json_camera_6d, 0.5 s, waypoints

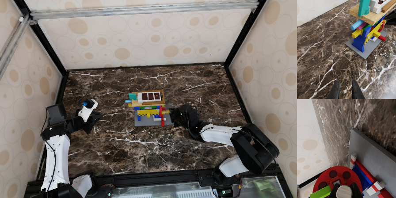R 125 67 962, -41 -32 85, 6 92 38, 15. L -233 77 814, 59 -23 77, 72 58 -38, 19. Camera 927, 0 -54 -84
{"right": {"position": [0.125, 0.067, 0.962], "rotation": [0.911, -0.205, 0.359, 0.059, 0.924, 0.377], "gripper": 0.015}, "left": {"position": [-0.233, 0.077, 0.814], "rotation": [0.361, -0.781, -0.509, 0.723, 0.579, -0.377], "gripper": 0.019}}

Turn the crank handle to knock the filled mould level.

{"right": {"position": [0.113, 0.045, 0.961], "rotation": [0.892, -0.226, 0.392, 0.047, 0.907, 0.418], "gripper": 0.013}, "left": {"position": [-0.233, 0.077, 0.814], "rotation": [0.360, -0.782, -0.509, 0.723, 0.579, -0.377], "gripper": 0.019}}
